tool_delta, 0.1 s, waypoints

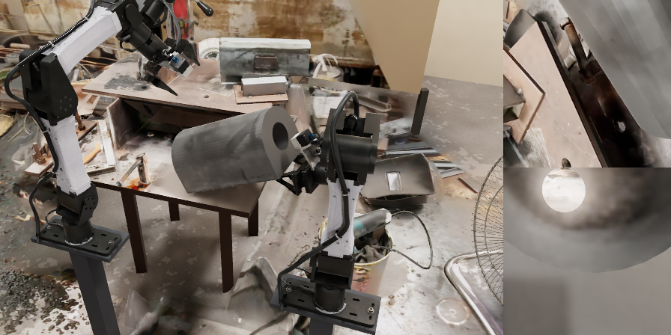R 92 727 1029, -78 26 56, 56 -8 82, 83. L -173 532 1162, 60 78 20, -60 60 -53, 92. Camera 845, 0 57 82, 100 0 0

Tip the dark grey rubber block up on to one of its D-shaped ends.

R533502519505493501499 L504497502500499500500
